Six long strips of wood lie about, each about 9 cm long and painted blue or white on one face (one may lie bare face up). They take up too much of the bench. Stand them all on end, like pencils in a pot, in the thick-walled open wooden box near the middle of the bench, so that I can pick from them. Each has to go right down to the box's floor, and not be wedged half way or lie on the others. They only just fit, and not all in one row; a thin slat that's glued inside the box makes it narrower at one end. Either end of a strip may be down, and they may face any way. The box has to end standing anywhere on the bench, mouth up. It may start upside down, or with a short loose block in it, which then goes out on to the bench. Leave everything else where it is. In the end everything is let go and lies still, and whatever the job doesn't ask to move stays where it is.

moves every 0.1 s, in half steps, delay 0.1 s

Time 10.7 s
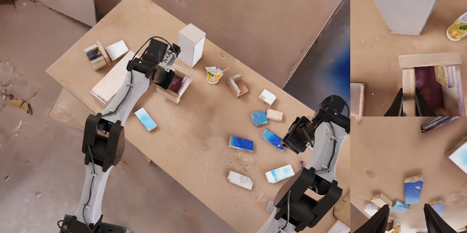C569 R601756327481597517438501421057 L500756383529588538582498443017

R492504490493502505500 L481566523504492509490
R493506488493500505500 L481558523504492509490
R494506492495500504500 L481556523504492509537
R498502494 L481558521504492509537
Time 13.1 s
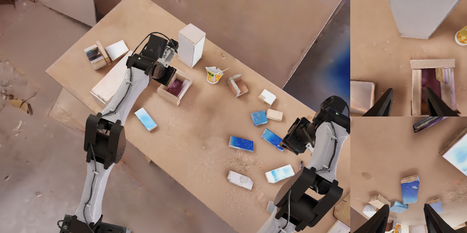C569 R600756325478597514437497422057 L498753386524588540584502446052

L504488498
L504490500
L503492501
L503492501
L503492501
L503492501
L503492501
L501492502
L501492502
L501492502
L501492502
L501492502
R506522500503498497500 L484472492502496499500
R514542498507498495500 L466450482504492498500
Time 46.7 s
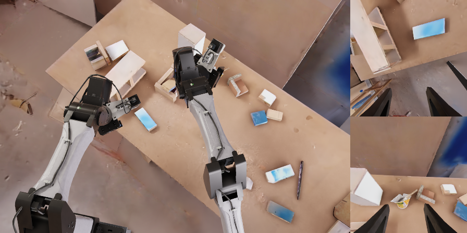C569 R544722381554555563577497437057 L455737338499593537528536411056

R651478430465508525500 L572560516476622571500
R649494420464508528500 L574562510476622571500
R635502402464510533500 L575564503475620569500
R621500391465510536500 L574566495473620570500
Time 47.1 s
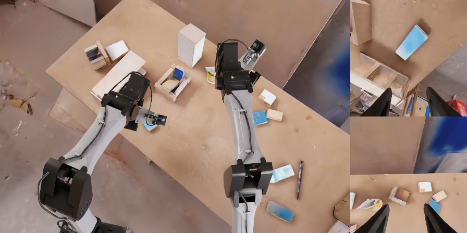C569 R571723371551573546572494431057 L470746343491594532461526412056

R605498372468514542500 L561560490476596556500
R595502358467516544500 L548552486479572543500
R577512346465520551500 L516530487485542530500
R562518342467524557500 L498514490490522522500
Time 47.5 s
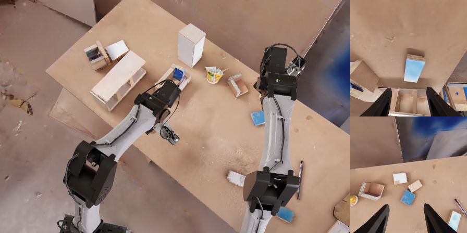C569 R591723351538588528564497423057 L482754344486594530425509435056

R548542345469524561500 L485504491492512516500
R542560352469524561500 L482506488493508514500
R532586369471524560500 L483508485491506515500
R526602387472524557500 L483508485491504515500
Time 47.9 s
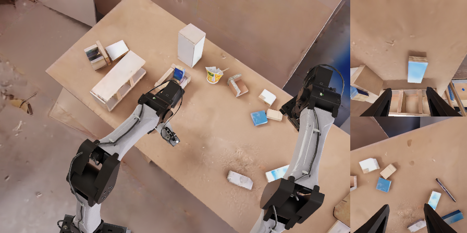C569 R603733328514599508551500414057 L482754344485594530422508437056

R508610390475526560500 L486508486492502512500
R496610393478528561500 L489506489495502509500
R487598401479526554500 L495502493
R486580415481522543500 L498502496
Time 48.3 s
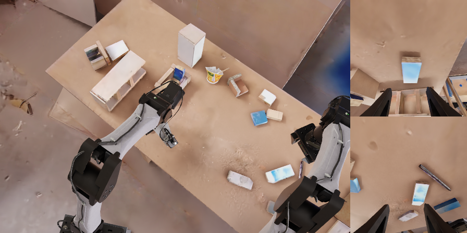C569 R606750309487599494535499407057 L480755343480594528421502438056

R486550452487512527500
R487532479494506518500
R488520496498500512500
R490518498498500510500
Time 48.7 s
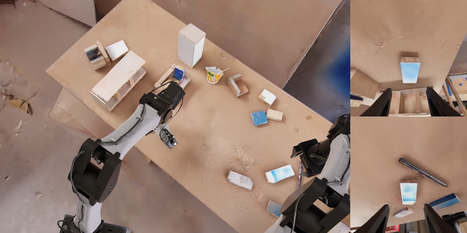C569 R605754303478597492530498405057 L480755343480594528421501438056

R491518495495500509500
R491518495495500509500
R493518494495500509500
R493512494496500506500
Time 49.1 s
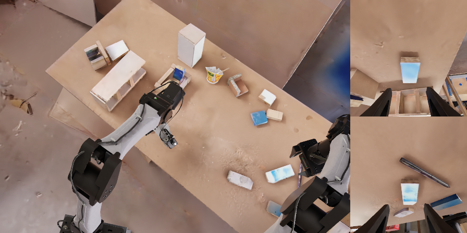C569 R605755303476597491530499405057 L480755343480594528421501438056

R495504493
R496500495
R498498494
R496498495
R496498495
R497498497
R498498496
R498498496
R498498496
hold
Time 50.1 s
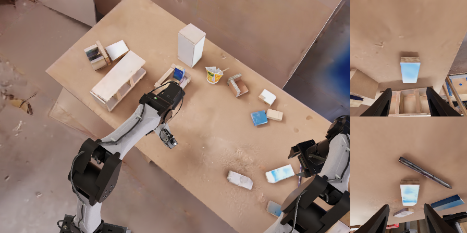C569 R604756303475596490531498405057 L480755343480594528421501438056

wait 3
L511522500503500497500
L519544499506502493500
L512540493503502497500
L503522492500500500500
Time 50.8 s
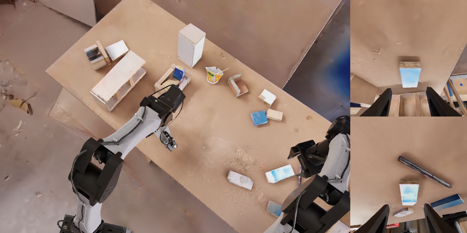C569 R604756302474596490531498405057 L481760340480594527420500440056

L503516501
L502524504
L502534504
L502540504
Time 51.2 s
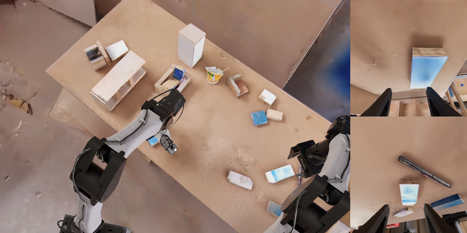C569 R604756302474596490531498405057 L480764340479594527420500440056

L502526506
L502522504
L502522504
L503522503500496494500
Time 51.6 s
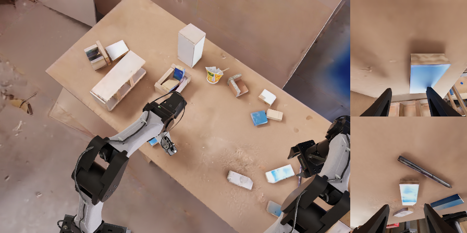C569 R604756302474596490531498405057 L480764340478593528420499441056

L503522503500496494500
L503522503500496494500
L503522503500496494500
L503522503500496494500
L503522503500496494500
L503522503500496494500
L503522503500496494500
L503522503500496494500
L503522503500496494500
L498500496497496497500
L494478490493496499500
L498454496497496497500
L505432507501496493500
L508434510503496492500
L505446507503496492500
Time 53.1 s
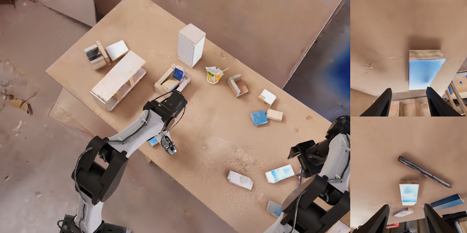C569 R604756302474596490531498405057 L481761341478593528420498441056

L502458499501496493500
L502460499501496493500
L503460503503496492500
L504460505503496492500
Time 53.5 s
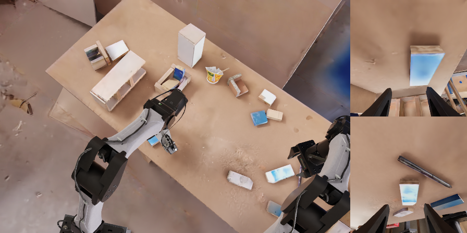C569 R604756302474596490531498405057 L481761340477594526420497441056

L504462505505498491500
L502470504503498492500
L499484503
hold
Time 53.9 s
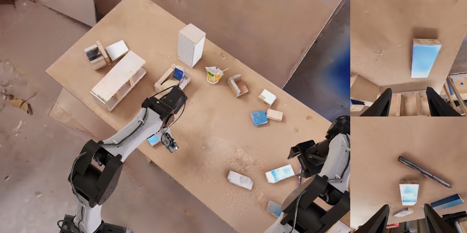C569 R604756302474596490531498405057 L481755341480594528420501440056

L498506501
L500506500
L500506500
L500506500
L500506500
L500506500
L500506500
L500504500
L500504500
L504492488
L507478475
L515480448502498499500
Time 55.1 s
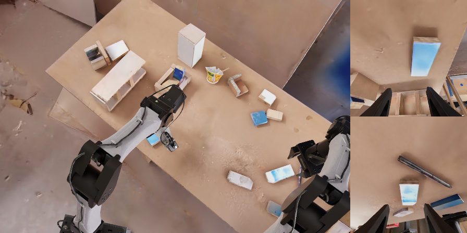C569 R604756302474596490531498405057 L481755340480594528421501439056

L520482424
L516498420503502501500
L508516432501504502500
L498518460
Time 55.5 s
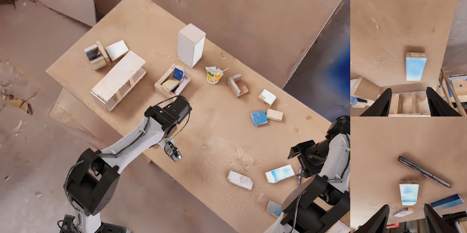C569 R604756302474596490531498405057 L484755329481594527420501440056

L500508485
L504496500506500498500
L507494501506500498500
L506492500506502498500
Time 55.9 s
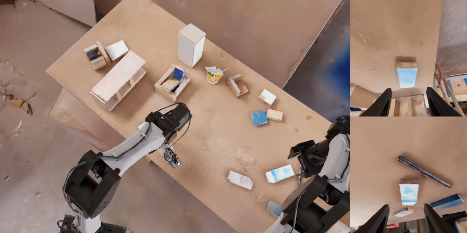C569 R604756302474596490531498405057 L483757327479595525421499439056

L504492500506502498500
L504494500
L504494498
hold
